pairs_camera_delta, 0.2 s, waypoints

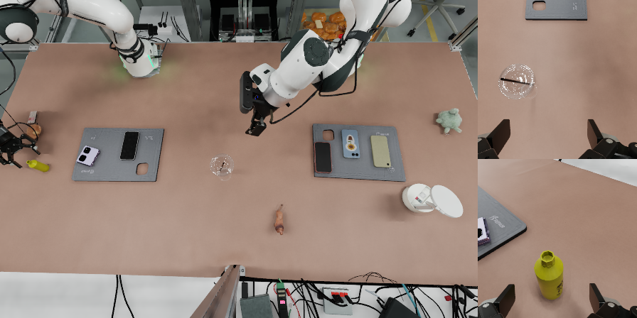R -933 10 1072, 54 73 42, -71 66 -23, 89. L 31 -130 829, -40 31 86, 1 -94 34, 89. Camera 1048, -3 -34 -94

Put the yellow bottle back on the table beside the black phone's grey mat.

R: position x=-4 y=-32 z=-55 rotation rx=-0.6 ry=+1.1 rz=-0.9 grip=+1 | L: position x=+0 y=+0 z=+0 rotation rx=+0.1 ry=-0.1 rz=-0.2
